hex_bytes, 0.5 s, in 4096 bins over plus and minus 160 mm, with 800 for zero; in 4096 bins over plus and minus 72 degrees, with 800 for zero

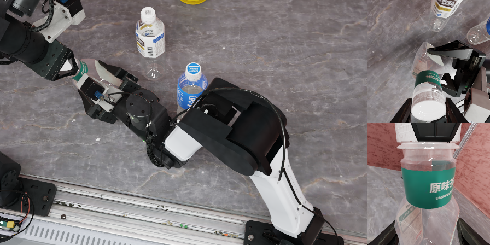R -190 730 464, -73 3 69, 61 -43 67, 68. L -226 640 439, 30 91 27, 78 -7 -63, 40. Camera 847, 1 90 44, 100 -1 0

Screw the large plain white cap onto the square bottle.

7F77FA8028017F68038417FD80773C8477D7D1992D
